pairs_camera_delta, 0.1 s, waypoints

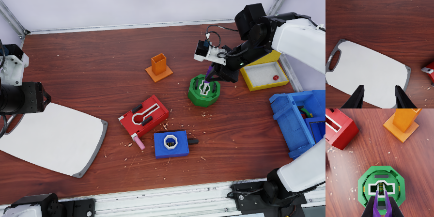R 154 -107 611, -50 29 82, 22 -87 44, 18. L -321 -23 479, -4 -3 100, 100 -8 4, 47. Camera 617, 0 -44 -90

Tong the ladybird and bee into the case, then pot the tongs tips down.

R: position x=+0 y=-7 z=-10 rotation rx=+0.0 ry=+0.1 rz=-0.3 grip=-4 | L: position x=+1 y=+0 z=+0 rotation rx=+0.3 ry=+0.0 rz=+0.1 grip=+1
